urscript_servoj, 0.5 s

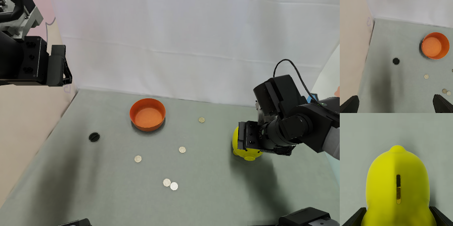R joints 14 65 42 -49 8 24, 229 -200 88, 32 -7 -94, -19 -98 1, 76. L joints 12 77 98 -85 5 12, 271 272 304, 44 0 -90, -3 -100 -1, 92. Camera 3 49 561, 57 -4 -82, -4 -100 1
servoj([0.2449, 1.1356, 0.7243, -0.8542, 0.1472, 0.4116]) # right
rq_move(46) # right
servoj([0.2075, 1.3468, 1.7093, -1.4858, 0.0905, 0.2126]) # left
rq_move(0) # left

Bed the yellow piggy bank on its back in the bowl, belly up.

servoj([0.0832, 1.0831, 0.8616, -0.9834, -0.1039, 0.3049]) # right
rq_move(94) # right
servoj([0.2272, 1.3039, 1.5332, -1.4058, 0.3443, 0.0945]) # left
